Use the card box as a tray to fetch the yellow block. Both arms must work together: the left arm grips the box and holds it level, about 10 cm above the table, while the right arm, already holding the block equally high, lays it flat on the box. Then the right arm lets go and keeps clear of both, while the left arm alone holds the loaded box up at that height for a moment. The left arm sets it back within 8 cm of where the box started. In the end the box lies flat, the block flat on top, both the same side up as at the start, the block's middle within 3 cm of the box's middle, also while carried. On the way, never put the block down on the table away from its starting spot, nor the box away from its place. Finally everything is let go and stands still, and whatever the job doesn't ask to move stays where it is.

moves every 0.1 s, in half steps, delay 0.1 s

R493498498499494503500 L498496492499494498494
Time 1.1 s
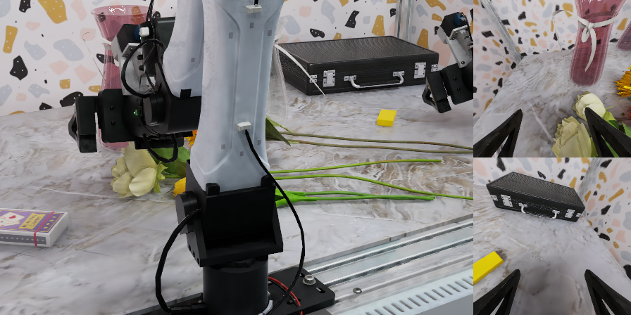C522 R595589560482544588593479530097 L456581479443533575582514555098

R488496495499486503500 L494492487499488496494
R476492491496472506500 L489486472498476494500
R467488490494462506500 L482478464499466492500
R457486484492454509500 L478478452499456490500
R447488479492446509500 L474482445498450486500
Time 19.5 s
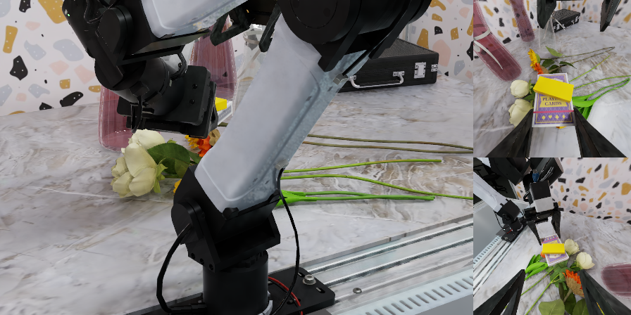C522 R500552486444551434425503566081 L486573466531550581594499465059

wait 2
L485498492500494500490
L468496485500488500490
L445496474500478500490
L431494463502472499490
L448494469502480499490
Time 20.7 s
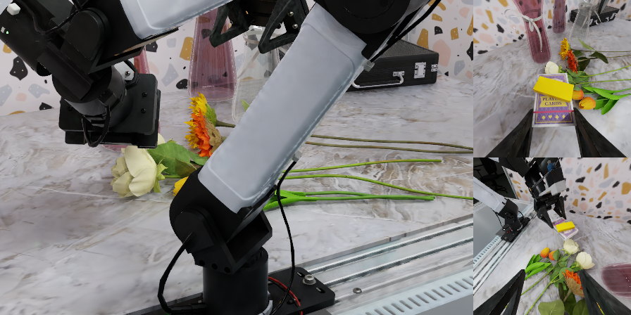C522 R500553486444551434425503566081 L465574455505552585600500494059

L445520461506474498490
L448534462506474498490
L451548465506474498490
L453556467506474498490
L452560469506472500490
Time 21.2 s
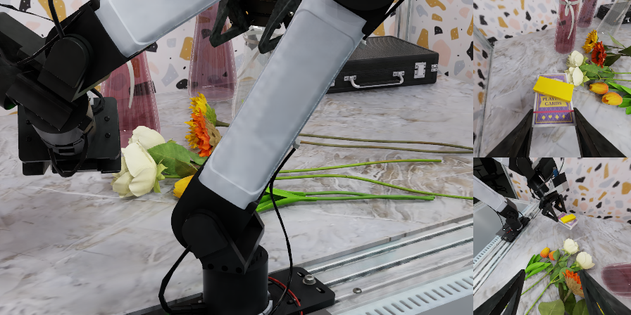C522 R500553486444551434425503566081 L452580446488552584599499515059

L450558470507470502490
L453556473505472503490
L467536481504480505490
L470530485502482506490
L476530485502482506490
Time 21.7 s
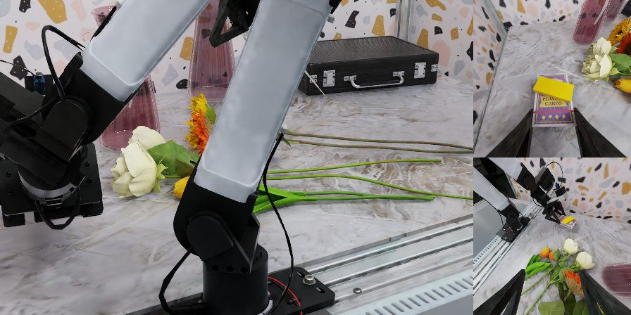C522 R500553486444551434425503566081 L444590442475551582595498530059

L479538481503482501490
L486538482502482499490
L487528485501486502490
L490522489501488504490
L492520490501488502490
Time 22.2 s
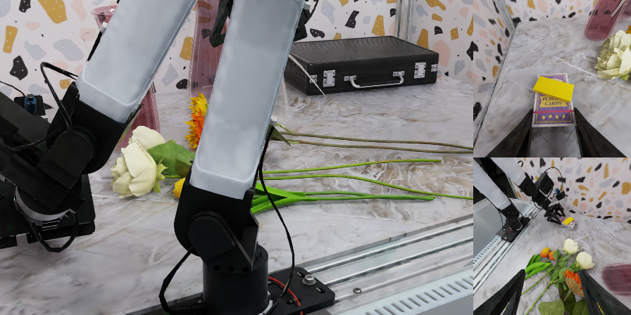C522 R500553486444551434425503566081 L441596440469551580593499537059

L496524489502488499490
L498524488502488499490
L498526488502490499490
L501518489500492500490
L501512491500492500490
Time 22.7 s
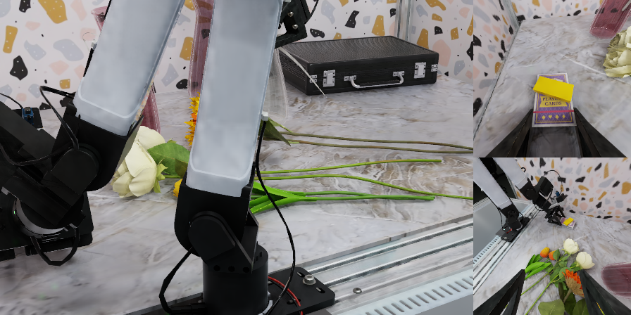C522 R500553486444551434425503566081 L439599439465550579591499540059

L504508492500494500490
L506508492
L508510493
L508510493
L508508493
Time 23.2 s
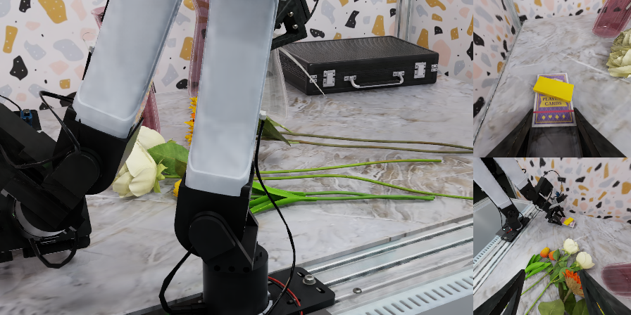C522 R500553486444551434425503566081 L439600438464550579591500542059

L505504496
L503502497
L504502499
L504502499
L504502499
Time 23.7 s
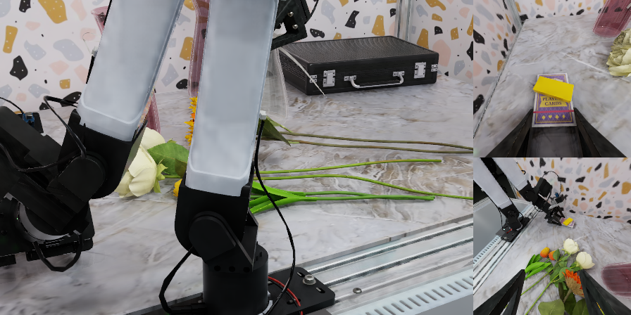C522 R500553486444551434425503566081 L439600438463550579590500543059

L502502499
hold
hold
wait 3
L502502499499500498526
L502502499499500498526
